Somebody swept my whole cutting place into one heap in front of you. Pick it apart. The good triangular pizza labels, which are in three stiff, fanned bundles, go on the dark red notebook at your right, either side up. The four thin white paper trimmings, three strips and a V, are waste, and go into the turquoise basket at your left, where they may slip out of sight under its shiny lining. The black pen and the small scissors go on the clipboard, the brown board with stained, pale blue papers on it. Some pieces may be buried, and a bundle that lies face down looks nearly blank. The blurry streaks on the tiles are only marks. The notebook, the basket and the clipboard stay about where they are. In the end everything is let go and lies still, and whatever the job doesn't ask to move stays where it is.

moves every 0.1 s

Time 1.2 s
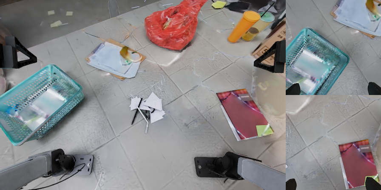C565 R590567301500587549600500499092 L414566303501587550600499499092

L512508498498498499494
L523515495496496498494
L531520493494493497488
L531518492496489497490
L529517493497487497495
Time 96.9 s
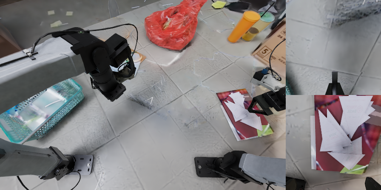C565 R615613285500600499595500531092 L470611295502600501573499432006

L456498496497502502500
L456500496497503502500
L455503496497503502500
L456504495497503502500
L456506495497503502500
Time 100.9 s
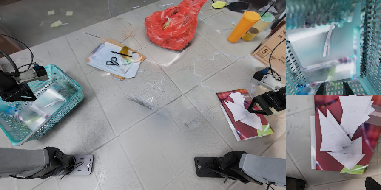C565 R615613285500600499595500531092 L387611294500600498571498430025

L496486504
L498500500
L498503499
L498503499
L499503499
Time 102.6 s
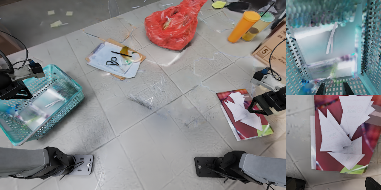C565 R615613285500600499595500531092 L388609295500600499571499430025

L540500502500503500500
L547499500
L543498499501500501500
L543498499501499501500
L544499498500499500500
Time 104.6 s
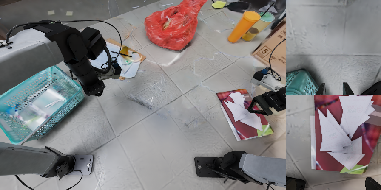C565 R615613285500600499595500531092 L456611299499600496556498417025

L542504506
L542506506503500500500
L542507507
L541507506502500500500
L541508506502500500500
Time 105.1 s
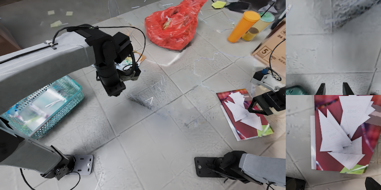C565 R615613285500600499595500531092 L473615301498600497553498415025

L543508506503500499500
L542507505503500499500
L542508505502501499500
L543509505
L541509504502501500500
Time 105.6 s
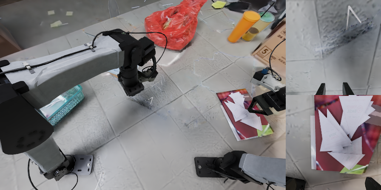C565 R615613285500600499595500531092 L489620303499600498549499413025

L538513502
L532514502
L526514501502499500500
L522512502
L520508502
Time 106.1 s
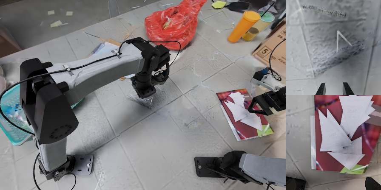C565 R615613285500600499595500531092 L500626303498600497548499412025

L516508502
L512508502
L509508501
L508508500
L507510499
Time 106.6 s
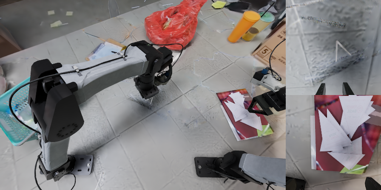C565 R615613285500600499595500531092 L503629304500600499549499413025

L506512498
L504511497
L502509496
L502507495
L502507495
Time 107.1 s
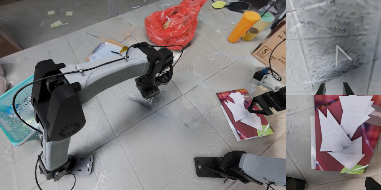C565 R615613285500600499595500531092 L504630305500600499549499413025

L501507495
L500506496
L498504498
L498502500
L499501501
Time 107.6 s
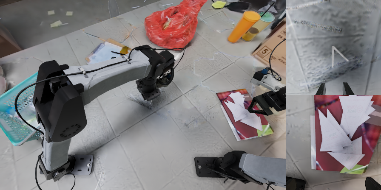C565 R615613285500600499595500531092 L505631303500600499549499413025

hold
hold
hold
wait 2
L500508500500501500500
L499517500
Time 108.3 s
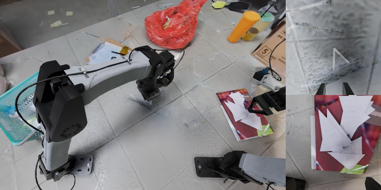C565 R615613285500600499595500531092 L505633304500600500549500413025

L497525498
L496527497498502502500
L497521498
L498514499
L499508499
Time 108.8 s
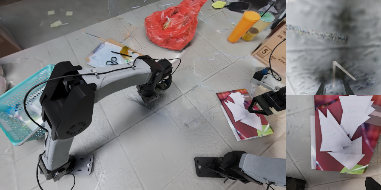C565 R615613285500600499595500531092 L504642304499600499549500413025

L499505499
L498504499
L498503499
L498502499500501500495
L498503499500501500495
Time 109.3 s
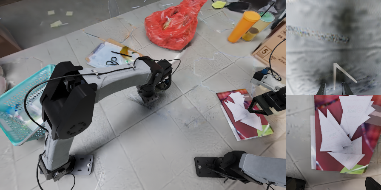C565 R615613285500600499595500531092 L504642304499600499549500413022

L498503498499501500494
L498502498499501500494
L498503498499501501494
L498502498499502501494
L497502498499501501495
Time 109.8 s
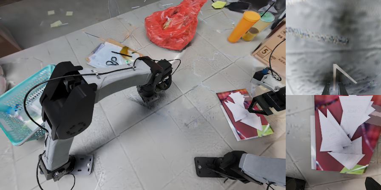C565 R615613285500600499595500531092 L505642304499600500549500413012

L498502498499501501495
L498502498499501501495
L498502498499501501495
L498502498499501501495
L498502498
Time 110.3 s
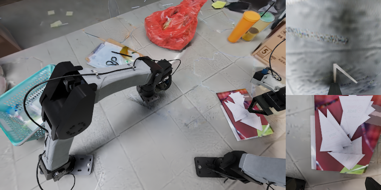C565 R615613285500600499595500531092 L505642304499600500548500413001

L498502499
L498502499
L498502499499500500507
L498497499
L498492498
L499482499
L499473500
L503454503
L510436509504500495500
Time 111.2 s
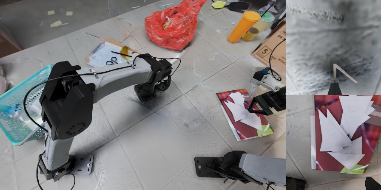C565 R615613285500600499595500531092 L501638301492599494548498412001

L513444512506500493500
L514460512507500492500
L509473508505500494500
L508475507505500494500
L509476507505500494500
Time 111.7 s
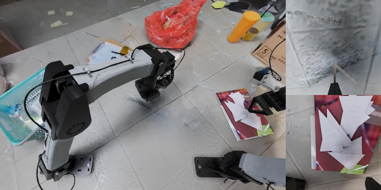C565 R615613285500600499595500531092 L503631302494600495548499412001

L508477507505499494500
L507479506504499494500
L504483504503499496500
L502489502502500497500
L500495501
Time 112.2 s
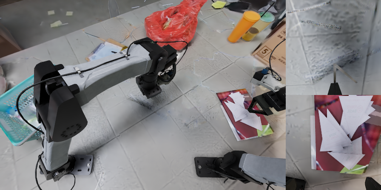C565 R615613285500600499595500531092 L505625304499600499548500412001

hold
L499502500
L499502500
L499502500
L499502499
L499502499
L499502499
L499502499
L499502499
L499502499
L499502499
L499502499
L499502499
L499502499
L499502499
L487496498
L474490497
L465482498
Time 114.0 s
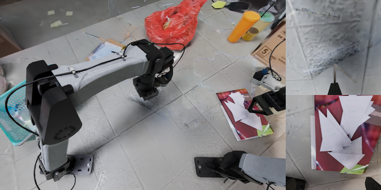C565 R615613285500600499595500531092 L500625301496600497547499412001

L462476503502499498500
L463478504502499498500
L463481502
L461483501
L462484501
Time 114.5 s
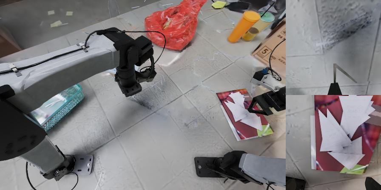C565 R615613285500600499595500531092 L484616301498600499548500413001

L460485500
L459486499
L459488499
L459490499
L458492499
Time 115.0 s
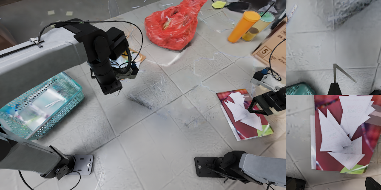C565 R615613285500600499595500531092 L467611301499600499549500413001

L459494498
L458496498
L457498498
L458499498
L458499498
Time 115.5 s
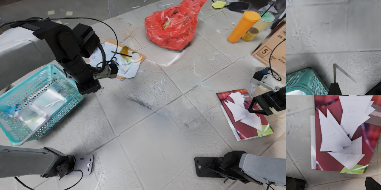C565 R615613285500600499595500531092 L450609300499600499550500413001

L457500497500503500500
L458500497500503500500
L458500497500503500500
L458501498500504500500
L459501498499504500500
